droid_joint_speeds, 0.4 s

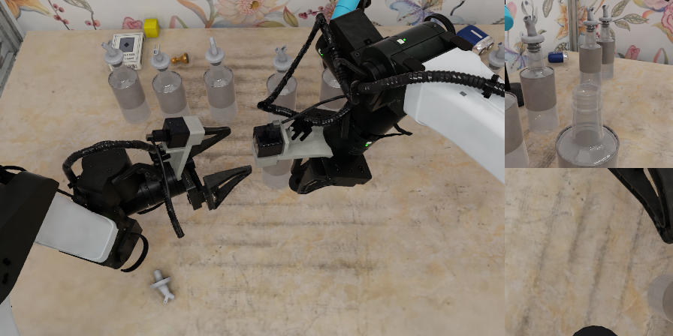R joints 29 110 100 -69 -28 -72, 311 -36 157, -8 49 -87, 97 24 4, 27. L joints -16 113 36 77 47 0, 373 64 132, 45 -89 0, -89 -45 0, 74. Camera -8 0 705, 52 5 -85, 3 -100 -4

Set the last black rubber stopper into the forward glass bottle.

[-0.29, 0.35, 0.21, 0.83, -0.93, 0.22, 0.93, 0.00, 0.00, 0.00, 0.00, 0.00, 0.00, 0.18]
